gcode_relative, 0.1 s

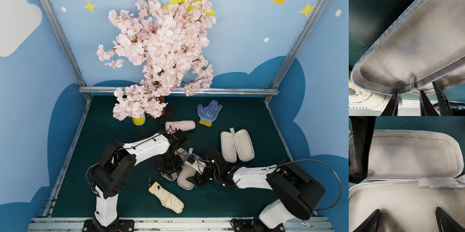R 238 -47 18, 32 63 -71, 88 -47 -1, 79. L 208 39 49, -25 -21 -94, 42 -90 9, 28. Camera -122 67 891, 63 -3 -78, -1 -100 3

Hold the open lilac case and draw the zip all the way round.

T1 G91 G1 X0.0 Y0.0 Z0.0 A0.0 B0.0 C0.0 S79.5
T2 G91 G1 X-1.1 Y2.4 Z0.3 A0.0 B-1.9 C-3.4 S28.2
